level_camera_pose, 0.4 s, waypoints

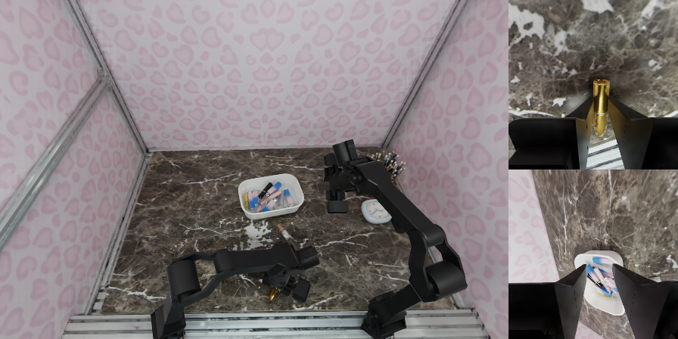R 241 691 500, -15 86 48, 1 49 -87, 31. L 69 870 230, -1 100 1, 90 1 -44, 14. Camera 884, 0 77 64, 100 0 0
R560673375485586548501549413031 L517717308499600501590501456014

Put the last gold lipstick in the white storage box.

L518711308499600501590501456000
